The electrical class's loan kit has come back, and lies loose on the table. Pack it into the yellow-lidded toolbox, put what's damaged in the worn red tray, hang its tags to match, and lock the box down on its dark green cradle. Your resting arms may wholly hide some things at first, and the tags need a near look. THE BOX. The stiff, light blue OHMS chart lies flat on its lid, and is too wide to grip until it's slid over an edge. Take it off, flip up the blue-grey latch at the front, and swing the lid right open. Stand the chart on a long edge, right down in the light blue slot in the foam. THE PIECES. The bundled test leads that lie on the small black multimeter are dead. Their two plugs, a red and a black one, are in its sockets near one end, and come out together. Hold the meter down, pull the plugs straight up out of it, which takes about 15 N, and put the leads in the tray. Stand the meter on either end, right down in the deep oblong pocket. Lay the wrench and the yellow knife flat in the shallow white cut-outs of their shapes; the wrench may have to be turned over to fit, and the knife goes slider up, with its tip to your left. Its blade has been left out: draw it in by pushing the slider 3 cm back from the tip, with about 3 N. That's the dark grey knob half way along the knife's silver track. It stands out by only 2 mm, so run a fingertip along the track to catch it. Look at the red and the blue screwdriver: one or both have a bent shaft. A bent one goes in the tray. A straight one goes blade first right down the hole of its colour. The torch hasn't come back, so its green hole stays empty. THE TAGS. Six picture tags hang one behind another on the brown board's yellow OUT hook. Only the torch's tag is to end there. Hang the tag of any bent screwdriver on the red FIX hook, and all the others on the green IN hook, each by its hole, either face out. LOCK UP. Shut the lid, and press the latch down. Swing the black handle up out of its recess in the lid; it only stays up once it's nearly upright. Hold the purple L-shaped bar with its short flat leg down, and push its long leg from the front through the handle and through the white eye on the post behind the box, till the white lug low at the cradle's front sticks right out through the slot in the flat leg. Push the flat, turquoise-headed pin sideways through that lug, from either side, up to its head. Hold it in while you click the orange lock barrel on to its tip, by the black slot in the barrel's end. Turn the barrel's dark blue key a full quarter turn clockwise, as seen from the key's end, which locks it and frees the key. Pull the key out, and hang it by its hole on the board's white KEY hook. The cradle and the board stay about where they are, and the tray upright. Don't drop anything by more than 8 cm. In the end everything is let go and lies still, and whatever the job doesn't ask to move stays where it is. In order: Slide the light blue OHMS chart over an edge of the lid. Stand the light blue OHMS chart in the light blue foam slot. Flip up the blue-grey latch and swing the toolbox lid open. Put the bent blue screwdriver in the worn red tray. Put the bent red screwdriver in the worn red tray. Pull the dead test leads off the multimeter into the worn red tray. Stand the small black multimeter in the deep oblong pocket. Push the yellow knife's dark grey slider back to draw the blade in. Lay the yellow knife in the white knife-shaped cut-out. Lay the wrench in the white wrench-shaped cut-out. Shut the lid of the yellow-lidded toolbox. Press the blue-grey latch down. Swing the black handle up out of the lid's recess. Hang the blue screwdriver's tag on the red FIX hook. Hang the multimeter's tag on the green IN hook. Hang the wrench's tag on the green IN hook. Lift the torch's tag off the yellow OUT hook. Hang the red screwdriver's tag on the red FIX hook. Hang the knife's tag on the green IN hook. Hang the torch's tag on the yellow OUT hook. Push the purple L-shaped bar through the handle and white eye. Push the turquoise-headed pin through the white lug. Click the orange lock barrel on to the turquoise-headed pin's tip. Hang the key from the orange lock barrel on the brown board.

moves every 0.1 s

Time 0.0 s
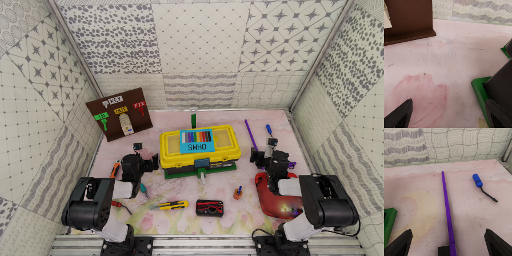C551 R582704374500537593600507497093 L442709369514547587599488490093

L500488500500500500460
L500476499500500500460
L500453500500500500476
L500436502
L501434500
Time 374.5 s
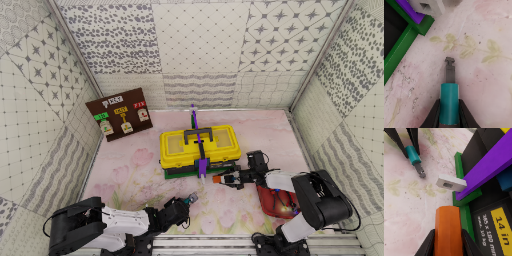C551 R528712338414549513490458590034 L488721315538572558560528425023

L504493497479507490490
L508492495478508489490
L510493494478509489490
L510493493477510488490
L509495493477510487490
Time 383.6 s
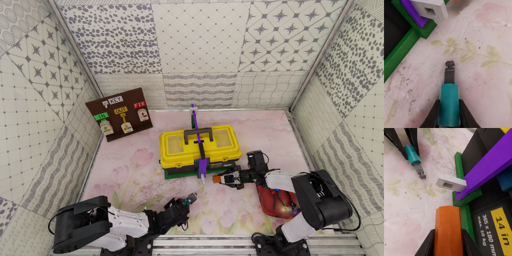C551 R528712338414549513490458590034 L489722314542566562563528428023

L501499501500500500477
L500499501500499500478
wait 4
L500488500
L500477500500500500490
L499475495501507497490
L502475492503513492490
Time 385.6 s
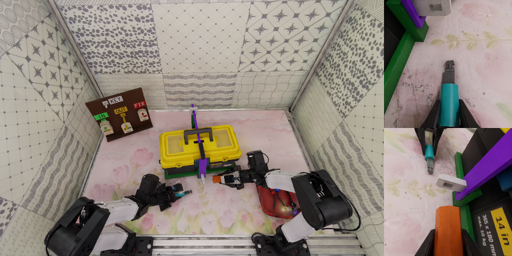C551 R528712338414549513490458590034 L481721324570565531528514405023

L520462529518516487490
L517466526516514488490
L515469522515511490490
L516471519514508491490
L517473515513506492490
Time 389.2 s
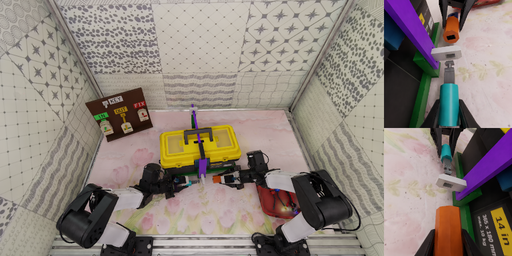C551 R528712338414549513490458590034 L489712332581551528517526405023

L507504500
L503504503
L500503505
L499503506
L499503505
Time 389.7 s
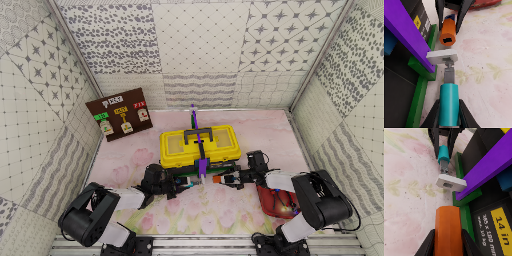C551 R528712338414549513490458590034 L491712331582551527516525405023

L499503505
L499502504
L500501503
hold
hold
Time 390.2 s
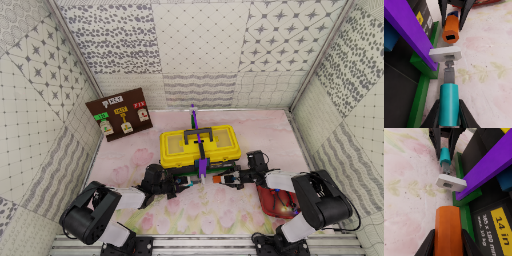C551 R528712338414549513490458590034 L491713332581551529518525405023

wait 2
L503499500
L506499500
L507499501
L505498503
L503496504
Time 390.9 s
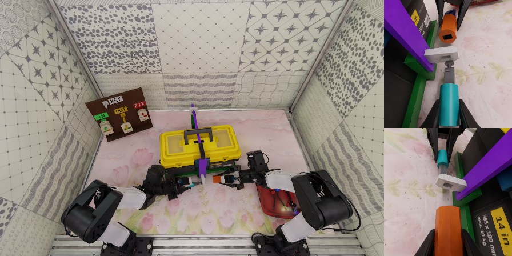C551 R528712338414549513490458590034 L492714331580552528518524405023

L503495504
L503495504
L503494504
L503494504
L503494504
L503495504
L503495504
L500495503
L497495503
L495495503
L496495502
L497495500
L498496498
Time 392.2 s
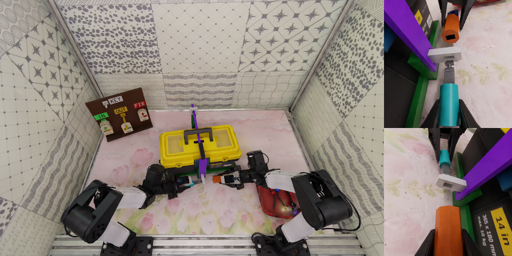C551 R528712338414549513490458590034 L491714332580552529519525405023

L498497498
L498497497
L497498497
L498499497
L498501497
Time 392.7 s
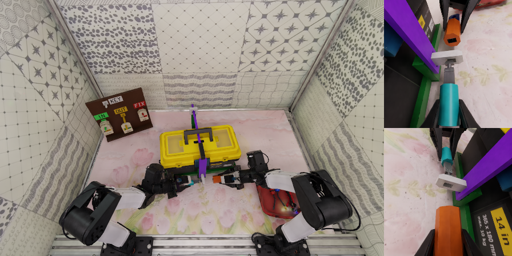C551 R528712338414549513490458590034 L491712333581551530518526405023

L498503496
L498503497
L499503498
L499503498
L499502498
L499502498
L499502498
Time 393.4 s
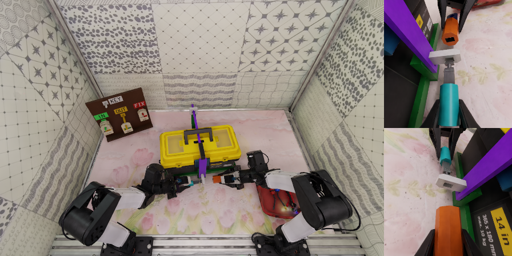C551 R528712338414549513490458590034 L491713332581551529517526405023

L499502499
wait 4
L499501502
L499501502
hold
hold
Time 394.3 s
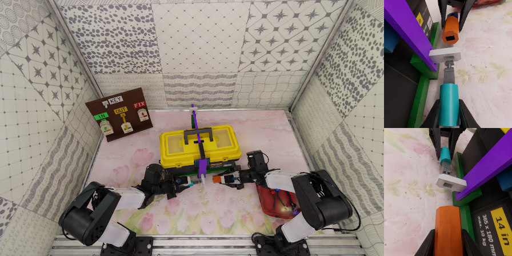C551 R528712338414549513490458590034 L491713332581551529518525405023

hold
L504500501
L507500501
L508500502
L506498504
L505496505
L504495507
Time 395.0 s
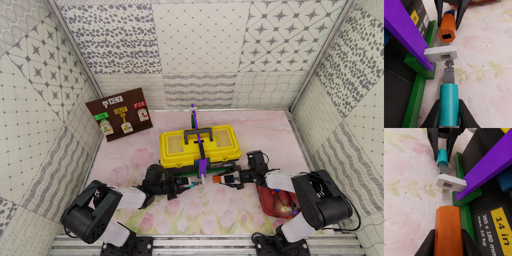C551 R528712338414549513490458590034 L491714331581552527516524404023

L504495507
L504495507
L503495506
L502497505
L502497504
L502497503
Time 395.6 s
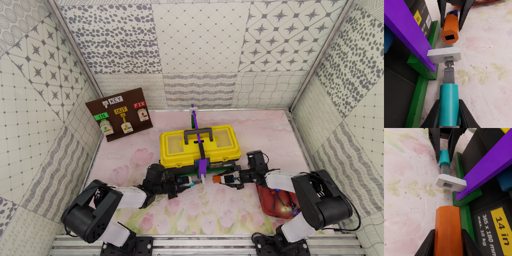C551 R528712338414549513490458590034 L492714332580552529518524405023

L502497502
L502496502
L502497502
L502496502
L502496502
L499497501
L496497501
L494497501
L495497500
L496497498
L496499496
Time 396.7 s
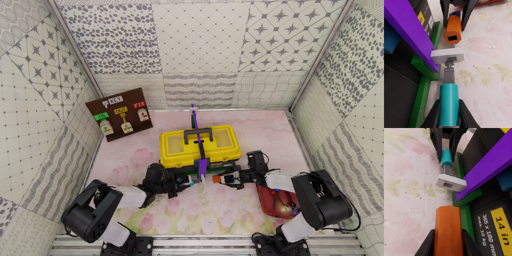C551 R528712338414549513490458590034 L491713333580552530519525405023

L496499496
L496499496
L496499496
L497501495
L497504494
L498506494498501502490
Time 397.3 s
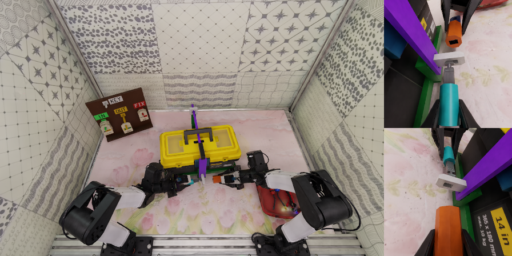C551 R528712338414549513490458590034 L491711333581550530518527405023

L497507495497501502490
L498506496
L498504497
L499503498
L499502499
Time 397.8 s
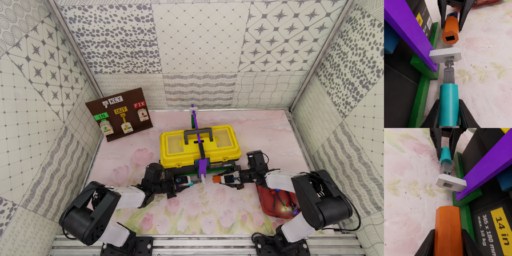C551 R528712338414549513490458590034 L491713332581552528517525405023

L500501499
hold
L503500500
L506500500
L508500501
L506500502
L504500504
L502499506
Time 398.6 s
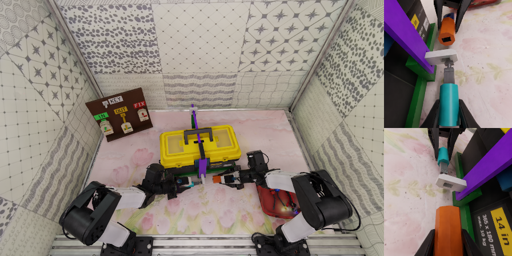C551 R528712338414549513490458590034 L492713331581552526515525404023

L502499506
L502499506
L502499506
L502498505
L502497505
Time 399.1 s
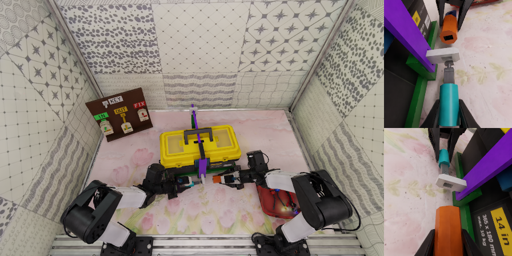C551 R528712338414549513490458590034 L492714332580553528517524405023

L502497504
L502497503
L502496502
L502496502
L502496502
L502496502
L502496502
L499496501
L496496501
L494496501
L495497499
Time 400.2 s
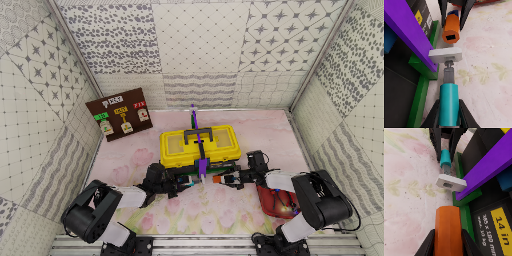C551 R528712338414549513490458590034 L491713333580552529518525405023

L496497497
L497500495
L497500494
L497501495
L497501494
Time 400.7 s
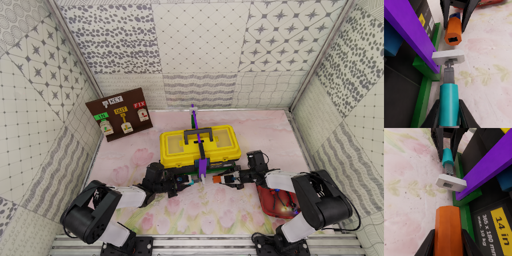C551 R528712338414549513490458590034 L491712333581551529518526405023

L496502495
L497503494
L497506494
L497507494
L498506495
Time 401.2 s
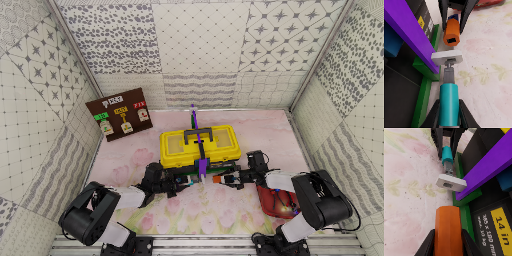C551 R528712338414549513490458590034 L491712333581551528517526405023

L498504497
L499502499
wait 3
L503500501
L506500502
L508500502
L506500503
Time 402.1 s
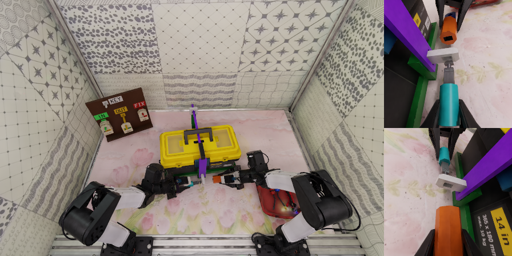C551 R528712338414549513490458590034 L491713331581552527516525404023

L505499505
L503498507
L503498507
L503498507
L503498507
L503498506
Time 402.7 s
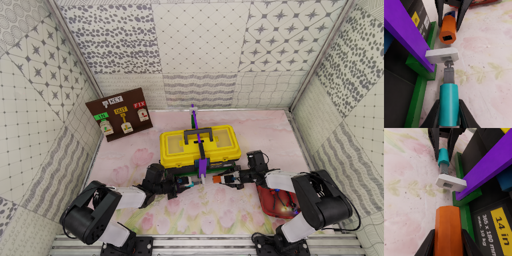C551 R528712338414549513490458590034 L492713332581552527516524404023

L503497505
L502498504
L502497503
L502497503
L502496502
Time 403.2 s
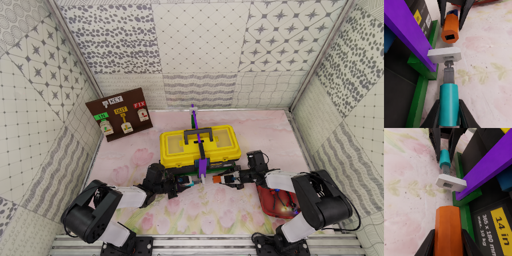C551 R528712338414549513490458590034 L492714332580553528518524405023

L502496502
L502496502
L502496502
L502496502
L502496502
L499496501
L496496501
L494496500
L495497500
L496497498
L496499496
L496501495
L496501494
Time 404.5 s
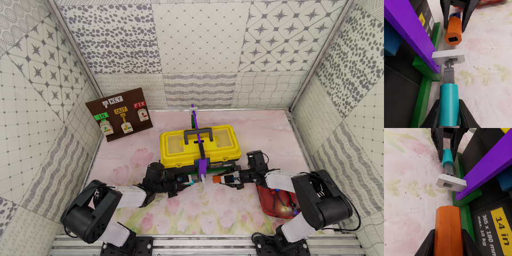C551 R528712338414549513490458590034 L492713334581552529518525405023

L496501494
L496502494
L496504494
L497506493
L497508493
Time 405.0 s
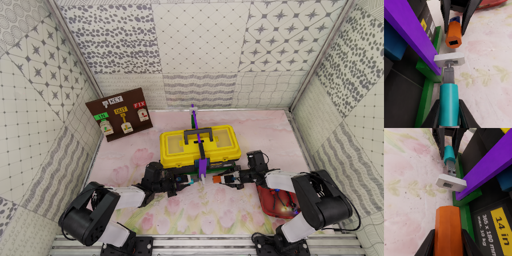C551 R528712338414549513490458590034 L491711333582550529517527405023

L497508494497500501490
L498506497
L499503499
hold
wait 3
L501501500
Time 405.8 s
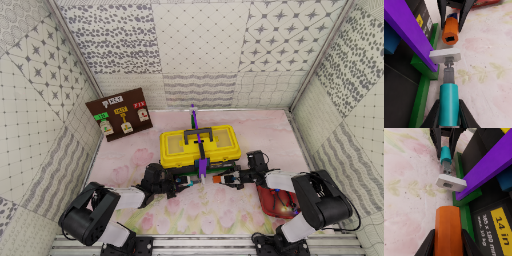C551 R528712338414549513490458590034 L491712332581551528517526405023

L502500500
L503499501
L504498501
L504499501
L503498502
L503498502
L503497503
L503497503
L502497503
L501497504
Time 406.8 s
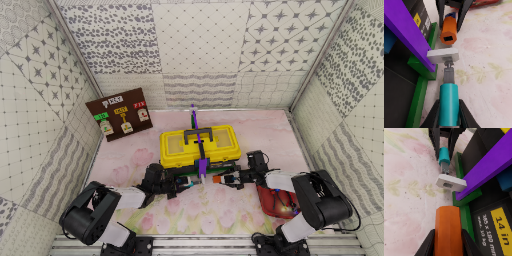C551 R528712338414549513490458590034 L491713332581552527517524404023

L501497504
L501497504
L501498502
hold
hold
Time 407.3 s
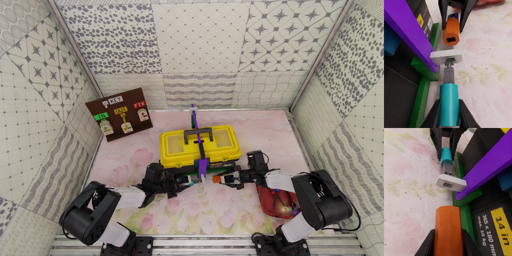C551 R528712338414549513490458590034 L491712333581552528517525405023

L501500500
L503500501
L504500501
L505500502
L504499502
L502499502
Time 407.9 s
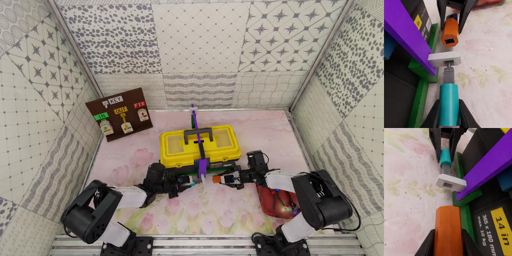C551 R528712338414549513490458590034 L493713332581552528517525405023

L501499502
hold
hold
hold
hold
hold
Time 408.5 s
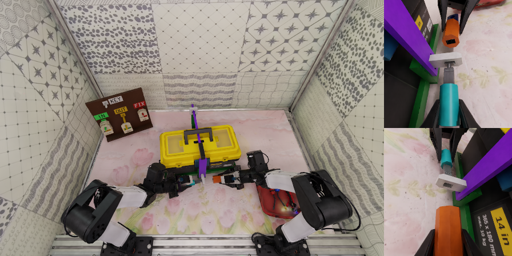C551 R528712338414549513490458590034 L493712333581551528517525405023

L503500501
L506500501
L507500501
L504500501
hold
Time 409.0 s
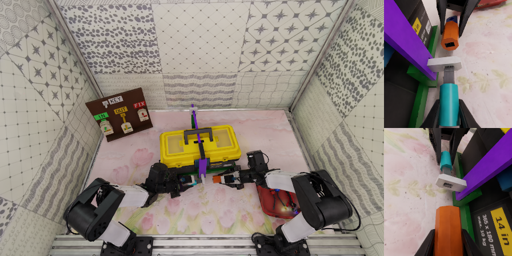C551 R528712338414549513490458590034 L495712333581551528517525405023

hold
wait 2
L502501501
L505501502
L508500502
L508500502500500501490
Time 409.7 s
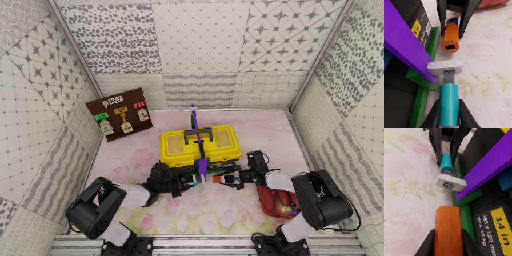C551 R528712338414549513490458590034 L497712333581551528517526405023

L506500502
L506501502500501502490
L506501502
L506501502499501503490
L506501502499502503490
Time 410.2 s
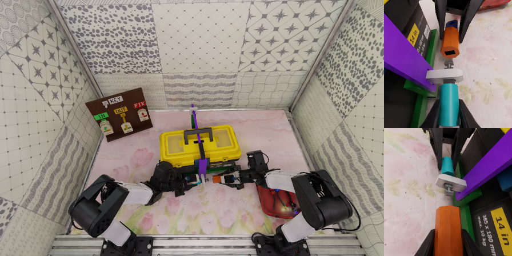C551 R528712338414549513490458590034 L500712334581552527515526405023

L506501503499502503490
L505501503500502503490
L502501502
hold
hold
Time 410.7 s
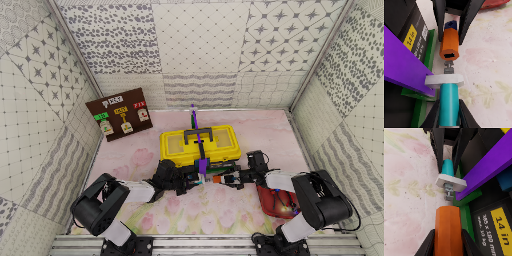C551 R528712338414549513490458590034 L501712334581554525513524404023

hold
hold
R498498500
R495497499
R493496499
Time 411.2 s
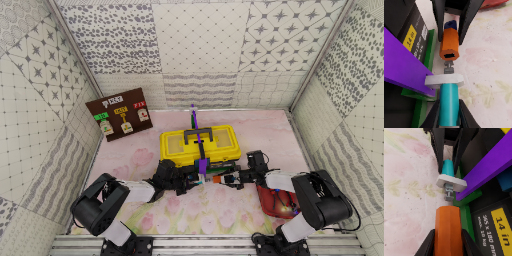C551 R527712338414549513490459590034 L501712334580554525513525404023

R492495499
R494495501
R497495503
R499496504
R499496503
